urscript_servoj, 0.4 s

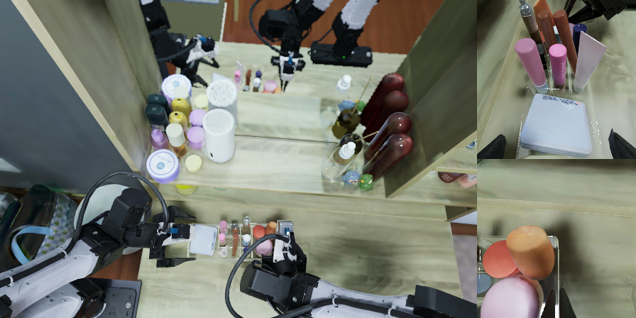R joints 75 79 24 -18 40 65, 161 -123 30, 68 6 -73, 8 -100 0, 3. L joints -29 69 15 3 42 43, 160 93 60, 10 -82 -57, -100 -8 -6, 91. Camera 16 -23 896, 40 2 -92, 8 -100 1
servoj([1.3132, 1.3828, 0.4265, -0.3219, 0.7060, 1.1306]) # right
rq_move(247) # right
servoj([-0.5118, 1.1966, 0.2541, 0.0590, 0.7330, 0.7469]) # left
rq_move(2) # left

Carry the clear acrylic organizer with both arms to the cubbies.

rq_move(255) # right
servoj([-0.5125, 1.3041, 0.2494, 0.1067, 0.7619, 0.7188]) # left
rq_move(0) # left
